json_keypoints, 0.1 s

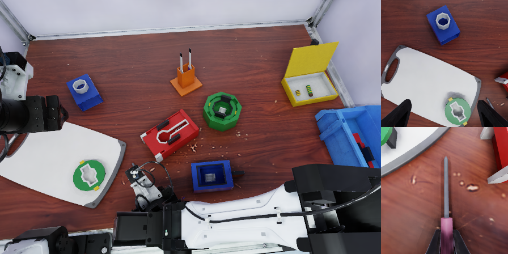R 114 103 16, 52 29 -80, 49 -87 1, 13. L 273 308 196, 47 0 -88, 1 -100 0, 85. Camera 10 11 617, 44 -5 -90, -9 -100 0
{"right": {"points": [51.1, 68.3, 112.1, 106.0, 117.3, 15.9, 122.3, 88.4, 16.1]}, "left": {"points": [216.6, 307.7, 301.7, 273.1, 255.0, 195.9, 272.6, 360.0, 195.4]}}

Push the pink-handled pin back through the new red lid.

{"right": {"points": [51.1, 69.8, 113.8, 107.8, 116.0, 17.9, 120.5, 93.5, 17.9]}, "left": {"points": [216.6, 307.7, 301.7, 273.0, 254.7, 195.8, 272.5, 360.3, 195.3]}}
